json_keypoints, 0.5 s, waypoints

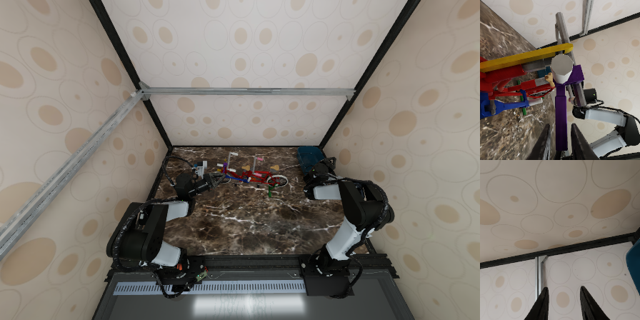R 429 -424 216, 60 -80 8, 25 9 -97, 33. L 345 136 200, 51 -86 -3, -27 -19 94, 21. Camera -55 63 793, 65 -1 -76, -1 -100 1
{"right": {"points": [357.0, -328.7, 206.8, 422.3, -426.8, 241.6, 435.2, -422.1, 190.9]}, "left": {"points": [282.9, 239.0, 202.6, 339.0, 132.2, 219.0, 350.1, 140.0, 180.1]}}

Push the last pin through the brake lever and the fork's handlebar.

{"right": {"points": [356.6, -329.3, 206.5, 422.3, -427.0, 241.8, 435.5, -422.2, 190.8]}, "left": {"points": [283.9, 240.9, 220.1, 339.4, 132.9, 228.1, 346.6, 141.3, 189.1]}}
